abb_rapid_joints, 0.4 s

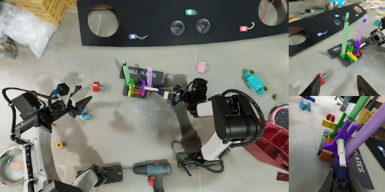R joints -5 109 28 48 -63 -58, 341 -107 69, 45 86 -24, 83 -30 46, 24. L joints 26 80 56 -37 67 59, 327 220 225, 58 -74 -34, -79 -61 -1, 59. Camera 87 17 829, 30 -5 -95, -15 -99 0
T_ROB_R: MoveAbsJ [-4.6,108.7,28.1,48.3,-63.2,-58.3], vmax, fine, tool0;
T_ROB_R: g_MoveTo 24.3;
T_ROB_L: MoveAbsJ [26.5,79.8,55.7,-37.0,67.0,59.4], vmax, fine, tool0;
T_ROB_L: g_MoveTo 59.5;

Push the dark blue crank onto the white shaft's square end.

T_ROB_R: MoveAbsJ [-4.6,108.4,30.3,43.7,-64.4,-59.9], vmax, fine, tool0;
T_ROB_R: g_MoveTo 0.0;
T_ROB_L: g_MoveTo 60.1;
